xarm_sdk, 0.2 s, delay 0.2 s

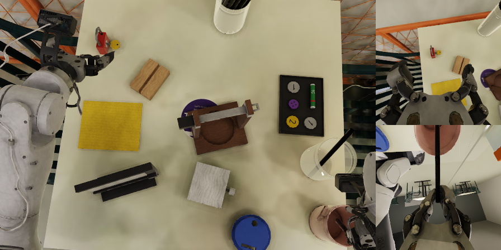R 143 -375 225, -52 -15 -84, 6 -99 14, 9. L 553 244 195, 80 -11 -59, -15 -99 -1, 120. Camera 215 -20 915, 23 2 -97, 7 -100 0
right.set_servo_cartesian([142.7, -374.8, 225.4, 170.5, 31.2, -1.4])
right.set_gripper_position(62)
left.set_servo_cartesian([553.5, 244.1, 195.5, -179.2, -53.6, -9.2])
left.set_gripper_position(850)

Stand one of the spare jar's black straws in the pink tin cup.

right.set_servo_cartesian([142.8, -374.9, 224.5, 170.5, 31.2, -1.4])
right.set_gripper_position(38)
